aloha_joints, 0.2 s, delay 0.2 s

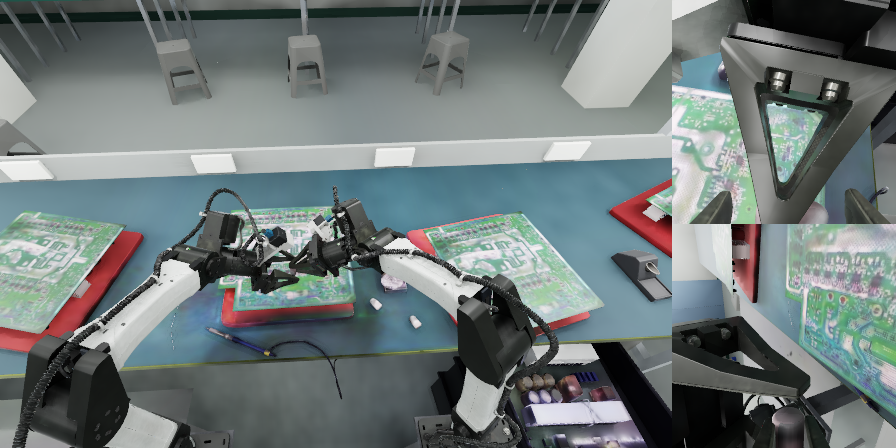R joints 33 105 83 -21 -47 52, 333 53 205, 2 89 -46, 5 -46 -89, 15. L joints -19 91 70 -30 50 41, 327 63 204, 13 -85 -50, -98 -18 5, 61. Camera -62 -18 830, 64 -4 -77, -6 -100 0
[-0.325, 1.591, 1.221, -0.529, 0.871, 0.709, 0.65, 0.576, 1.839, 1.449, -0.359, -0.826, 0.912, 0.16]

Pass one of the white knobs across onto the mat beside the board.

[-0.326, 1.590, 1.218, -0.525, 0.871, 0.707, 0.60, 0.576, 1.839, 1.449, -0.359, -0.826, 0.912, 0.00]
